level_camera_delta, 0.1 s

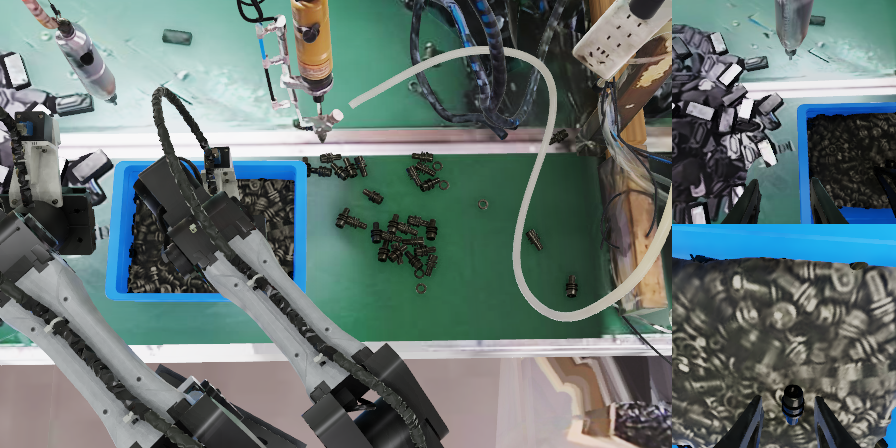R -131 1017 268, -2 97 23, 100 0 8, 38. L -297 886 287, 0 82 58, 100 0 1, 38. Camera 1070, 0 96 28, 100 0 0

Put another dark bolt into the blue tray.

R507464504501501499499 L500500500500500500501
